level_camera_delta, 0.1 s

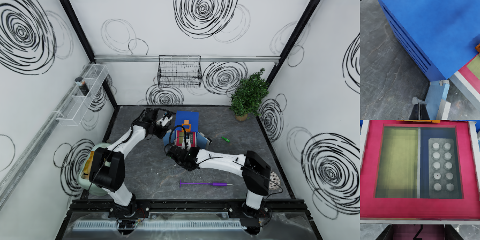R 37 774 407, 2 73 69, 100 1 -4, 56. L -82 738 530, 41 80 45, 75 -1 -67, 0. Camera 888, 0 77 64, 100 -1 0

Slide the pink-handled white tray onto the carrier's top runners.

R499495509494505498485 L500500500500500500500
